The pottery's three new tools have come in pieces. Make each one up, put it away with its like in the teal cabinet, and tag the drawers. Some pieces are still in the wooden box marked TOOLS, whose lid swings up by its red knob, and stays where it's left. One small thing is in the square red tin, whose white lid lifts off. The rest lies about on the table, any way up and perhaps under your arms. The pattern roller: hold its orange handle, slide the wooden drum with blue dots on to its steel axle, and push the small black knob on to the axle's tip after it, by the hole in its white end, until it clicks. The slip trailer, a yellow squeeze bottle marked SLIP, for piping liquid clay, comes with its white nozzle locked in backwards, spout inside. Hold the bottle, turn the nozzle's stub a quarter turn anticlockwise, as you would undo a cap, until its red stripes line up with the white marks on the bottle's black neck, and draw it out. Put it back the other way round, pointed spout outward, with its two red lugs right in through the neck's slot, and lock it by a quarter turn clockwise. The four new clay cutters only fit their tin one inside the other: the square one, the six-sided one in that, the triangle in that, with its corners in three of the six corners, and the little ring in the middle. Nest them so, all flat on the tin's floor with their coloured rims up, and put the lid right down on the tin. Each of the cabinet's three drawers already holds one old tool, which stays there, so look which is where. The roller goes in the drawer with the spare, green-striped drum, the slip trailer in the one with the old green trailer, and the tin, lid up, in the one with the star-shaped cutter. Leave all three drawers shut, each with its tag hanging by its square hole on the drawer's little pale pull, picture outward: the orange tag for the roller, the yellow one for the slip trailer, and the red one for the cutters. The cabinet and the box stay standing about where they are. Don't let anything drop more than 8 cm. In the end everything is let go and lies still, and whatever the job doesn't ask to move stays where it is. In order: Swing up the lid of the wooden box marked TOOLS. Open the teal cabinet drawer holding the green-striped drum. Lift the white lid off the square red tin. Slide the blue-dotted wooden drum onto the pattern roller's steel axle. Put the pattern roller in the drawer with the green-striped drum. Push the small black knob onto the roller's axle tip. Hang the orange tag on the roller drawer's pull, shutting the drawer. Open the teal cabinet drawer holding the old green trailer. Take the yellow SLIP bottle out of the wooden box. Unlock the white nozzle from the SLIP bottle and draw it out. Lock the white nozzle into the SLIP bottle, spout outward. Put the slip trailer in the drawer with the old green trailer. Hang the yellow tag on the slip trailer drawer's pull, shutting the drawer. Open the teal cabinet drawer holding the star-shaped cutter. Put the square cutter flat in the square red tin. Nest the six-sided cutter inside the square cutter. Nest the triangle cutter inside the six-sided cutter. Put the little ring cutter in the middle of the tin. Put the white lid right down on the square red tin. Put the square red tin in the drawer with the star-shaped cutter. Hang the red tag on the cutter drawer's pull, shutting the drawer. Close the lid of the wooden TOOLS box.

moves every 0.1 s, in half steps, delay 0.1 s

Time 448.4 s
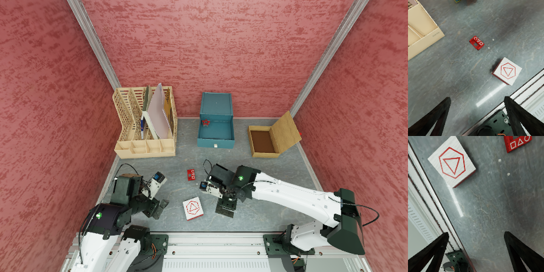C551 R526672303488599510528494596092 L459664303534583545581499441092

R557484508507534505500 L549522494512536491500
R562478510508538507500 L554524492512540490500
R569478510508540507500 L560524494513544488500
R562488506507534505500 L551522493510538489500
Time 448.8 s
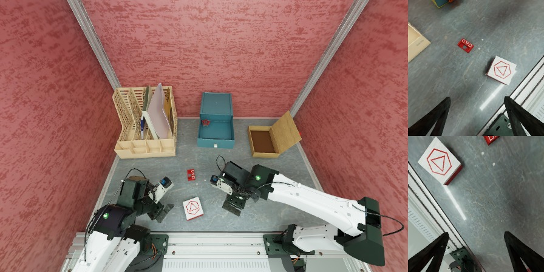C551 R535668304486598514544493589092 L465669302543581541569499428092

R567482508509538505500 L557522491511540487500
R572482507509540503500 L562522493516544487500
R560490505506532502500 L554518492513538488500
R567484508508536503500 L555526490510536489500
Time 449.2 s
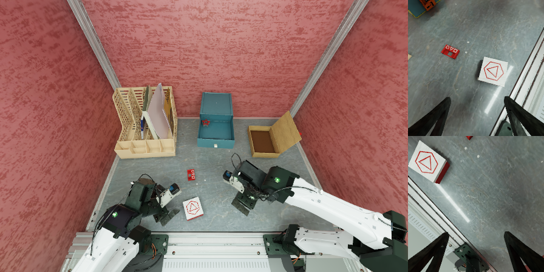C551 R545664304485597520559493580092 L472675300553578534554500416092

R574484508508540503500 L558532492509538488500
R587482506509544505500 L557556485503536491500
R589478507511546506500 L549570482498530495500
R567486503508536503500 L538548490500520494500
